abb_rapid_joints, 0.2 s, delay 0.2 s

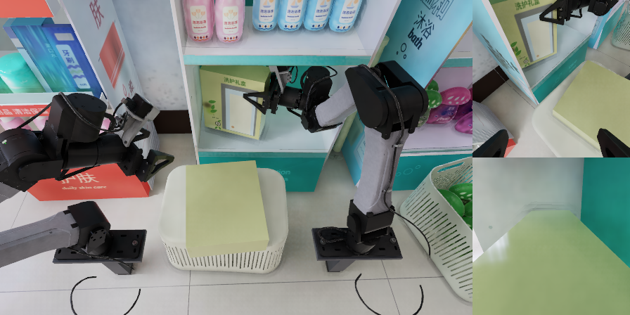R joints 15 113 49 64 -56 3, 398 -63 181, 32 95 1, 94 -32 -6, 69. L joints -49 29 42 -47 0 0, 145 160 234, 53 -62 -58, -76 -65 0, 92. Camera -245 -2 724, 59 -2 -81, -2 -100 2
T_ROB_R: MoveAbsJ [15.4,112.7,48.6,64.4,-56.0,2.9], vmax, fine, tool0;
T_ROB_R: g_MoveTo 68.7;
T_ROB_L: MoveAbsJ [-49.5,29.5,42.2,-47.5,0.3,0.1], vmax, fine, tool0;
T_ROB_L: g_MoveTo 92.0;

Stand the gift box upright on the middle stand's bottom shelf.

T_ROB_R: MoveAbsJ [15.5,112.5,49.1,67.1,-56.5,3.7], vmax, fine, tool0;
T_ROB_R: g_MoveTo 28.4;
T_ROB_L: MoveAbsJ [-48.6,29.6,42.3,-47.0,1.3,0.7], vmax, fine, tool0;
